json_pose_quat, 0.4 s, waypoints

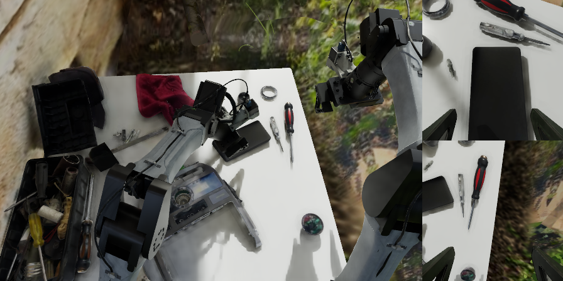R 429 -360 188, 19 0 -98, 0 -100 0, 89. L 470 -134 45, 18 -60 -78, -95 -30 1, 86. Camera 89 9 723, 48 -8 -87, -17 -99 0
{"right": {"position": [0.429, -0.360, 0.188], "rotation": [0.001, -0.996, -0.002, -0.095], "gripper": 0.089}, "left": {"position": [0.470, -0.134, 0.045], "rotation": [0.198, 0.762, -0.557, 0.263], "gripper": 0.086}}

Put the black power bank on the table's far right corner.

{"right": {"gripper": 0.090}, "left": {"position": [0.423, -0.098, 0.143], "rotation": [0.194, 0.766, -0.555, 0.261]}}
